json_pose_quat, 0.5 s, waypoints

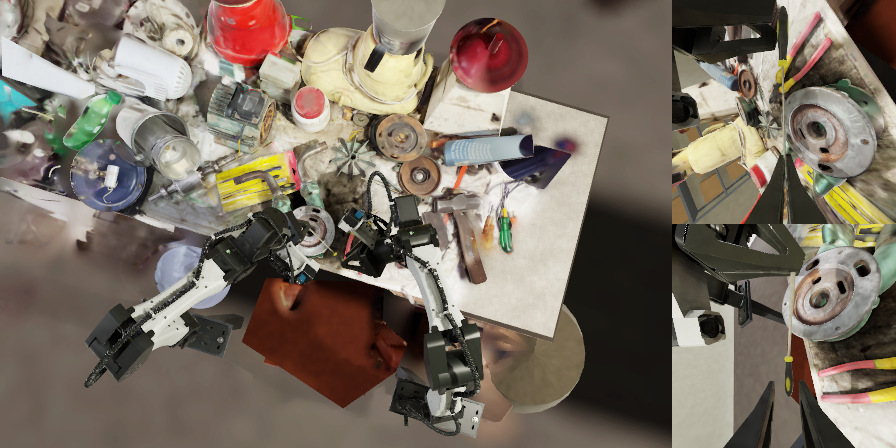R 261 -13 116, -37 70 -61, 75 -17 -64, 25. L 304 101 132, 51 -47 -72, -55 47 -69, 2. Camera 153 -19 1449, 13 4 -99, 29 -96 0
{"right": {"position": [0.261, -0.013, 0.116], "rotation": [0.438, -0.764, -0.473, -0.028], "gripper": 0.025}, "left": {"position": [0.304, 0.101, 0.132], "rotation": [0.145, -0.383, 0.845, -0.343], "gripper": 0.002}}

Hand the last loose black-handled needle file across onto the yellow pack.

{"right": {"position": [0.269, -0.035, 0.132], "rotation": [0.426, -0.773, -0.469, -0.029], "gripper": 0.026}, "left": {"position": [0.291, 0.152, 0.125], "rotation": [0.142, -0.524, 0.771, -0.335], "gripper": 0.000}}
